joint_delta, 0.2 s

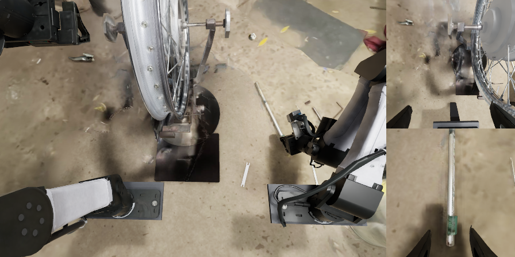R joints -21 157 25 68 -22 -36, 255 -282 56, 53 19 -83, 33 -94 -1, 46. L joints 13 78 99 -86 7 11, 272 293 568, 45 -1 -89, 1 -100 2, 92. Camera -14 27 857, 36 7 -93, 2 -100 -6

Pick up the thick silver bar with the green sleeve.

R502523513508503503499
